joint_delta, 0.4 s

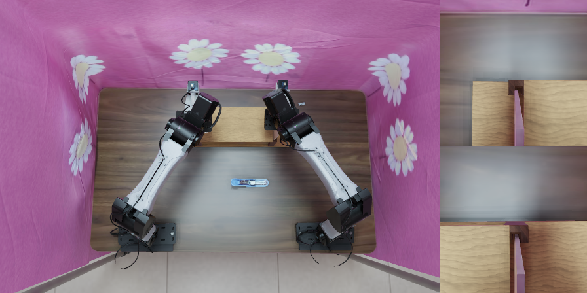R joints 30 104 96 -60 12 28, 384 -129 179, 42 1 -91, -1 -100 -1, 3. L joints -32 101 99 -64 -15 -28, 376 132 214, 47 2 -88, 1 -100 -2, 3. Camera 82 57 1314, 17 0 -99, 0 -100 0

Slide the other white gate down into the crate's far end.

R496529467548494492497 L499488497511500499497
